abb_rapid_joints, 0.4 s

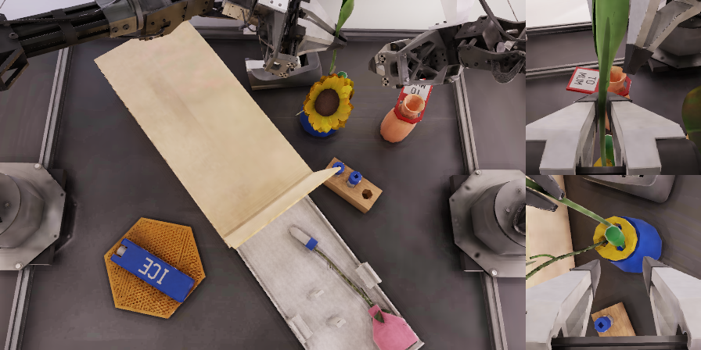R joints -36 -28 37 0 41 30, 197 -193 241, 38 52 -76, 48 -82 -32, 31. L joints 34 23 -6 -80 39 94, 228 -118 258, -13 -94 -31, -99 15 -2, 4. Camera -148 -5 773, 30 0 -95, 1 -100 1
T_ROB_R: MoveAbsJ [-36.4,-27.9,36.7,-0.3,41.2,29.9], vmax, fine, tool0;
T_ROB_R: g_MoveTo 30.6;
T_ROB_L: MoveAbsJ [33.6,22.8,-6.0,-80.3,39.3,94.3], vmax, fine, tool0;
T_ROB_L: g_MoveTo 3.5;

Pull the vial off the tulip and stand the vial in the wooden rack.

T_ROB_R: g_MoveTo 29.6;
T_ROB_L: MoveAbsJ [33.6,25.8,-10.5,-74.9,40.1,87.4], vmax, fine, tool0;
T_ROB_L: g_MoveTo 0.0;
